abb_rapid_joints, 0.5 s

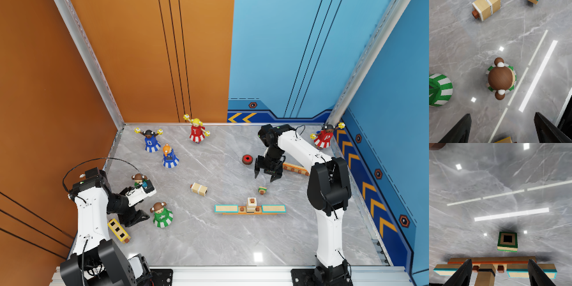R joints 19 124 106 -78 -10 31, 364 -147 75, -15 14 -98, -23 -97 -10, 64. L joints 28 71 55 -75 31 89, 201 315 135, 23 -45 -86, -87 -49 3, 71. Camera -122 63 883, 64 0 -77, 0 -100 0
T_ROB_R: MoveAbsJ [19.0,123.8,106.3,-77.6,-10.2,31.4], vmax, fine, tool0;
T_ROB_R: g_MoveTo 63.7;
T_ROB_L: MoveAbsJ [28.1,70.6,54.7,-75.2,30.5,88.7], vmax, fine, tool0;
T_ROB_L: g_MoveTo 70.6;

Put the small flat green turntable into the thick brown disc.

T_ROB_R: MoveAbsJ [19.6,121.7,101.2,-74.7,-8.5,31.9], vmax, fine, tool0;
T_ROB_R: g_MoveTo 63.9;
T_ROB_L: MoveAbsJ [28.1,70.5,54.8,-75.2,30.1,88.7], vmax, fine, tool0;
T_ROB_L: g_MoveTo 71.4;
